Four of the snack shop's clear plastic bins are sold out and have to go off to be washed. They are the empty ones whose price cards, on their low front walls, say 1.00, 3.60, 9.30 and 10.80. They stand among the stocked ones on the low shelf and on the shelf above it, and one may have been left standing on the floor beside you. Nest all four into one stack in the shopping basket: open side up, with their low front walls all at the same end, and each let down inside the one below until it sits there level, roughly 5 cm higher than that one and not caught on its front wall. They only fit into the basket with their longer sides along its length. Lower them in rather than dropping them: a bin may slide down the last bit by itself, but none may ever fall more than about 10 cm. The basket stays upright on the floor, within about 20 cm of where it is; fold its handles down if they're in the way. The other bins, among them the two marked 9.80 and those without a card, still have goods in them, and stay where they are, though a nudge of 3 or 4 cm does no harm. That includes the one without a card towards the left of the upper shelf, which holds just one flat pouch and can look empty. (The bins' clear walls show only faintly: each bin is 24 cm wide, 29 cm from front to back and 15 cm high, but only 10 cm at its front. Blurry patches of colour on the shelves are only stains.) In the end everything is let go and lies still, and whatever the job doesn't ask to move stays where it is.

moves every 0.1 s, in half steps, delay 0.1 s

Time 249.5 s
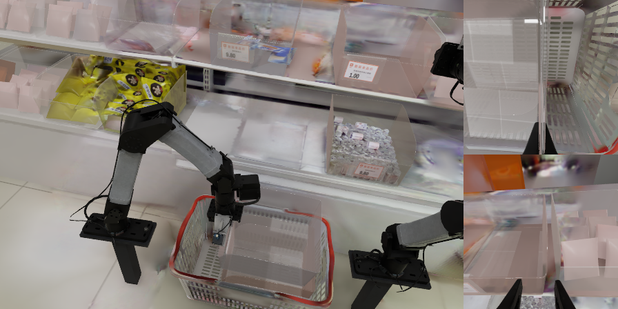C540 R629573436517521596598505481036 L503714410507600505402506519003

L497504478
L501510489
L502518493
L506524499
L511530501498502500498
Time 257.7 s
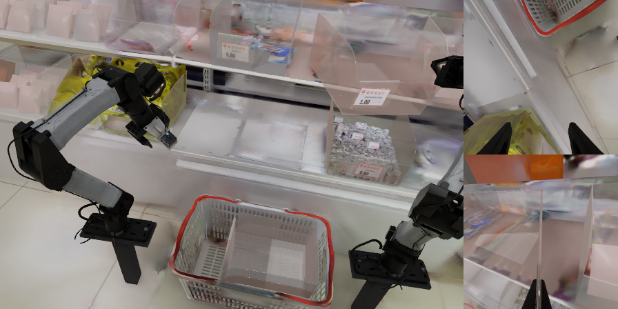C540 R625580440478519596597512520003 L447650446522592534438540432060

R486458493517494496498 L468486485499486502500
R492468494513498495498 L473494484495490503500
R499480496507502494498 L477494483495492503500
R504494499 L477494483497490503500
R509506504 L475492483496490501500
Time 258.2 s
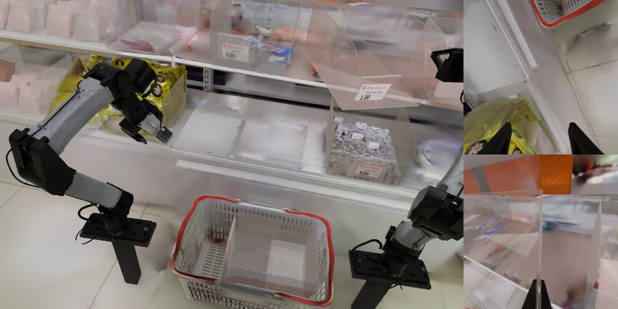C540 R622573438474510596596508525003 L444648446521590537443543430060

R512512507496504501498 L473488484498488500500
R512514507496504501498 L478490485496490501500
R512514507496504501498 L485496481494494501500
R510514508496504501498 L489502480492496502500
R510512506 L491504480492498502500
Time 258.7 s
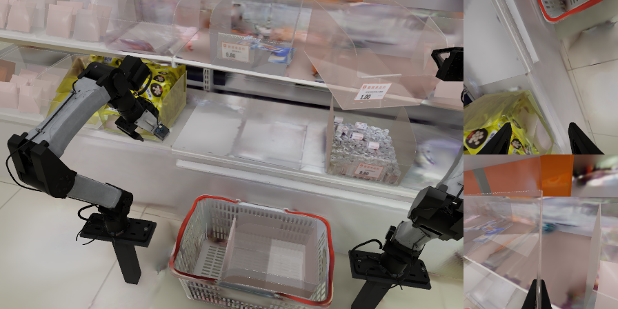C540 R622573439474511596596508525003 L442646447520589540446544429060

R507510504 L491504482492498502500
R505506503 L491504482492498502500
L494502483494498501500
L497502486
L498500492
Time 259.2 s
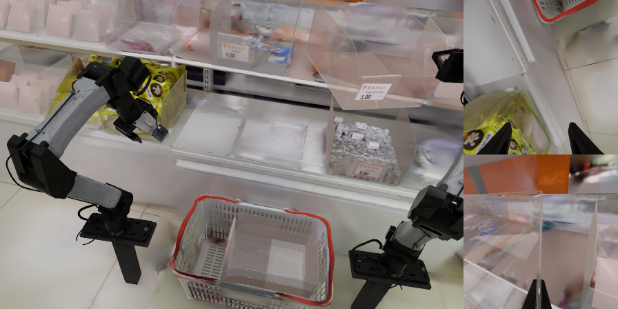C540 R624574439476512596597509523003 L441646445519590538446542427060

hold
hold
hold
hold
R500492498503494497497
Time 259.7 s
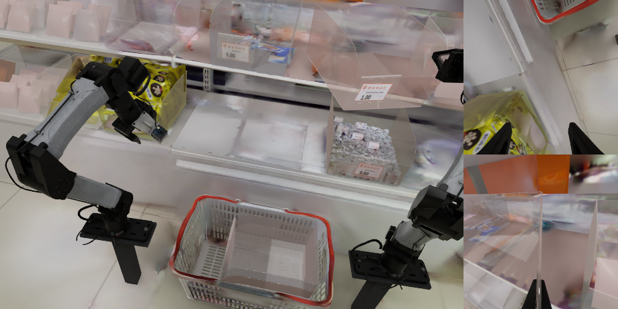C540 R624574439476512596597508523003 L440646444519591538447542426060

R501484498506490492498
R503472495513480485498
R496456491519470477498
R479444481525458469498
R461444475529450466498
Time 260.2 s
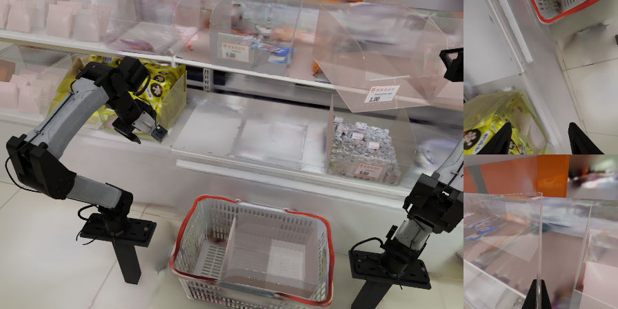C540 R629570440471508595596497529003 L440646444519591538447542426060

R437458470526446465498
R416468467524444465498
R401484467523444468498
R400500469519448469498
R404522468516456473498
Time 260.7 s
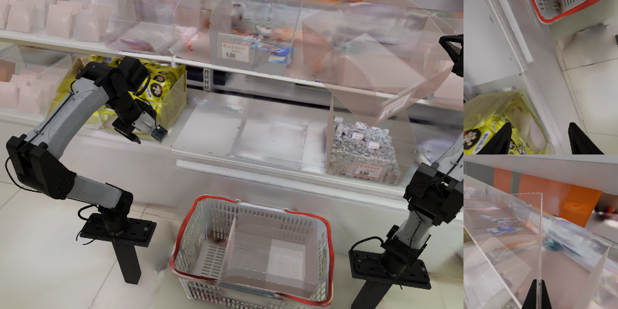C540 R614563434443501582577466554003 L440646444519591538447542426060

R414538470513462476498
R427554473508470484498
R438558476503474487498
R445566478496476493498
R448570480492478494498
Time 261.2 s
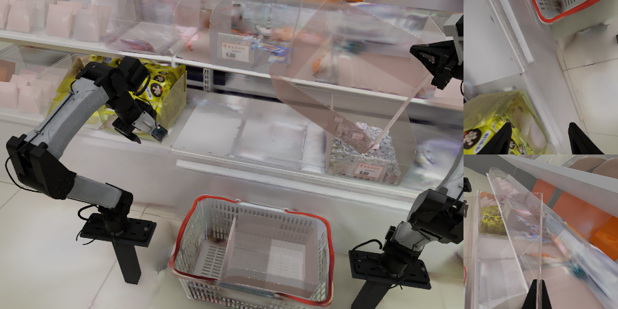C540 R597567425425501567556447564003 L440646444519591538447542427060

R452584487482478500498
R450588490476478502498
R451590494470476503498
R450590498464476503498
R450592506459476502498
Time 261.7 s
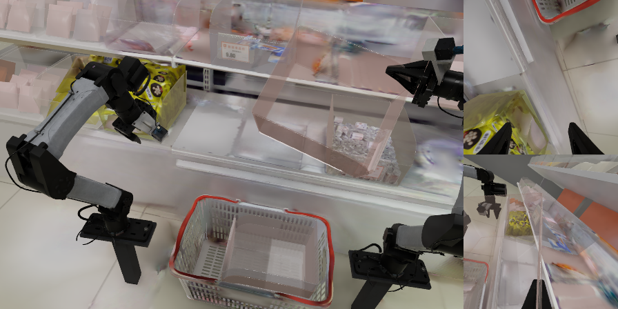C540 R585579420412505548539450577003 L440646444519591538447542427060

R447594509455474501498
R445594511454474499497
R444592514454474497498
R442590514453474495498
R439584511455474494497
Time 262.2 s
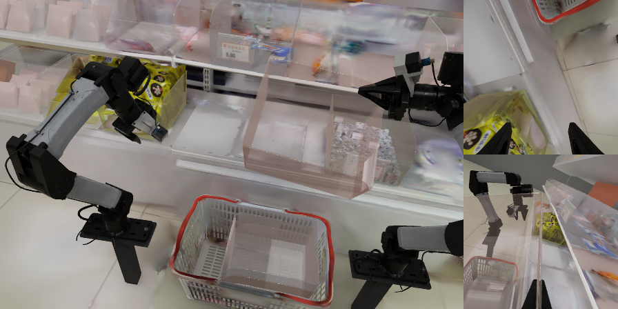C540 R571595422404514525520468593003 L441646444519591538447542427060

R435578504460474495498
R434574500462474495497
R432566492466472496498
R431558486468470497498
R430558484470470497498
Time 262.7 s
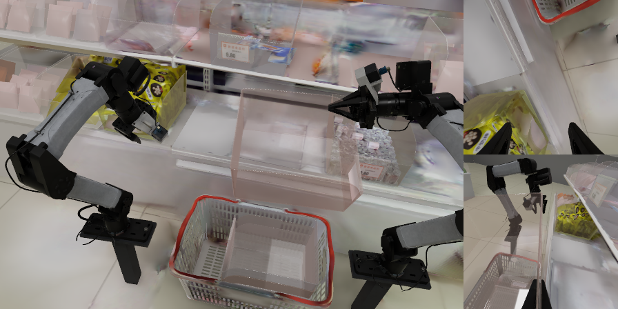C540 R559608425403521509505482598003 L441646444519591538447542427060

R429558480470470495498
R431556478472472496498
R430556476474472496498
R431556472476472496498
R431552470476470496498
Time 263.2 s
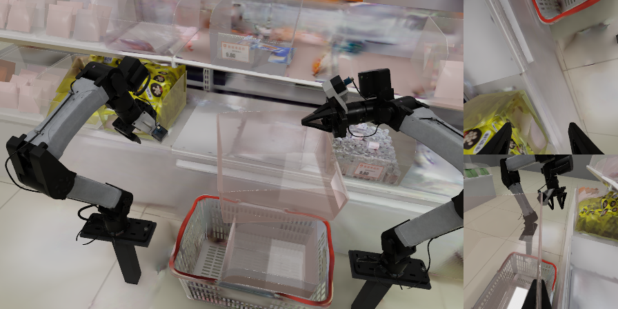C540 R542621424404525491489493599003 L441646444519591538447542427060

R432550467479472497498
R434550465479472497498
R435550460481472497498
R435548460481472497498
R436550458483472496498 L512496491498502499500
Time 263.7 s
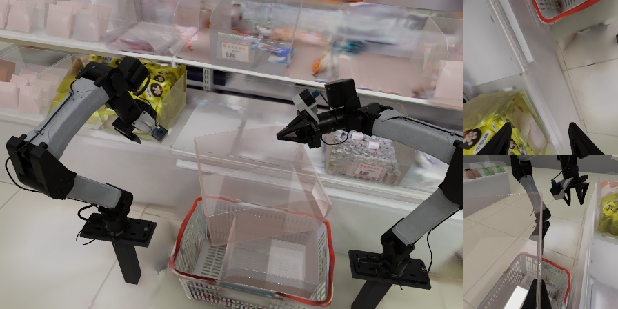C540 R528632422406527477475498597003 L441646444519591538446542427060

R438550456483472496498 L524490482495506497500
R439550453483474496498 L543480467490510494500
R439548453483474498498 L553476456486510493500
R441548451483474498498 L557478449482510494500
R441548451483474498498 L555480445480508495500
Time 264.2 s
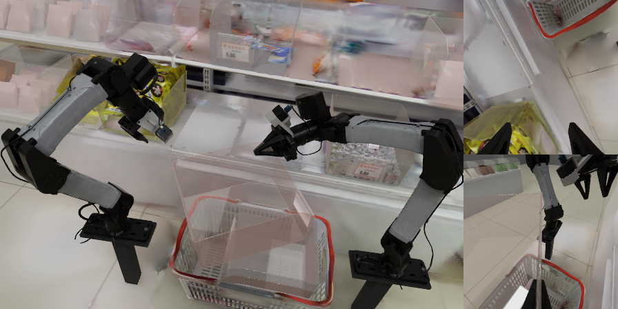C540 R515642418410528467465500594003 L451641438528590533439543434060

R442548450485476498498 L552480444480506495500
R442544450485476498498 L552478444480504495500
R442538450487476499498 L552480442480504495500
R442534450488476501498 L552480442481504497500
R441528451490476502498 L552482442481504497500
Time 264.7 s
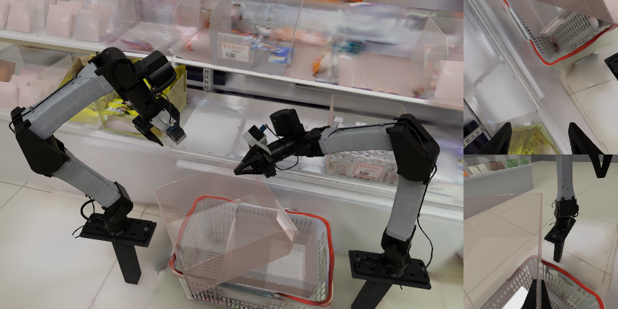C540 R503657412414529457457505590003 L464636427535591520432540438060

R439520451491476504498 L554482442483504498500
R439516451491478504498 L554482442483504498500
R439518451491478504498 L556484441484504500500
R442522450490478502498 L556490443484502502500
R442524450490478502498 L556494441484502504500
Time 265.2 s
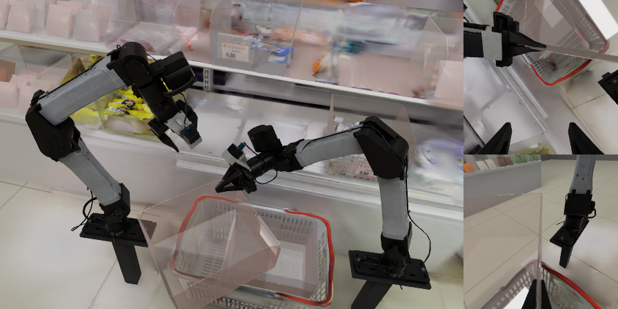C540 R490668406418528450449505586003 L477632415539592509427536442060

R454516454490480502498 L555498439484502504500
R463508460490482502498 L555500439485502506500
R480490468490486502498 L557508441485500508500
R492476475490488502498 L560514442486500512500
R499470478492488502498 L561526446485500516500
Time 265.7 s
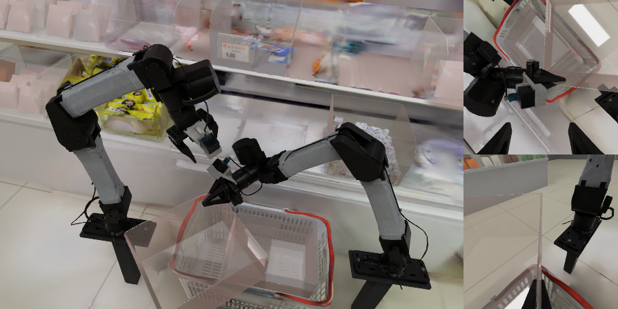C540 R483676402420528447446505584003 L490632403536593500422530445060

R499470480492488502498 L559536448484498518500
R501472479492488500498 L555548454485498522500
R501472479492488500498 L553552454485498524500
R503476479489488499498 L552558458485498524500
R506486476489488497498 L548562461486496526500
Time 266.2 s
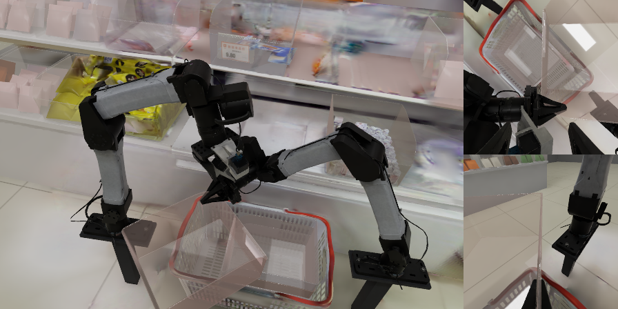C540 R482673402420526447445503584003 L502640394524597494418517445060

R511494477491490496498 L543568465486496526500
R510496481493492498498 L541570467488496526500
R508496490 L536574469487496524500
R506496499 L532570472489494521500
R503496503 L523554478489494515500
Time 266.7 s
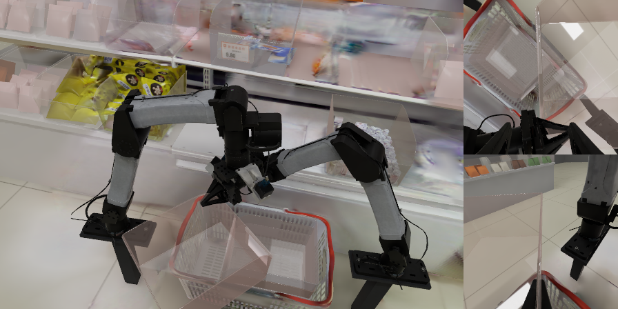C540 R483672399423525441441508580003 L511654389510599489417502444060

R501498506 L514548482491496513500
R501498506 L509544485492496510500
R501498506 L503546487494498510500
R503498503 L501550487495498512500
L499546488497498511500
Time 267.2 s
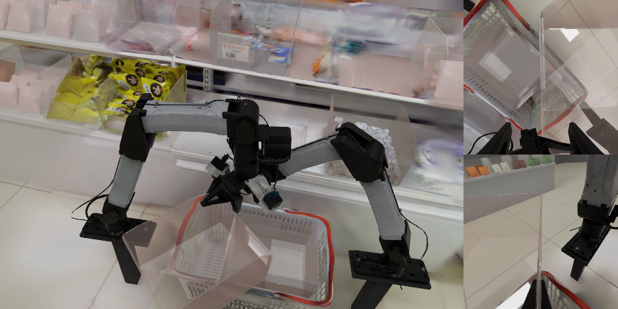C540 R483672399423525441441508580003 L514661387507599486418498443060

L500536490496498509500
L498534490496496509500
L496534491496496509500
L494538491496498509500
L492536492496498509500
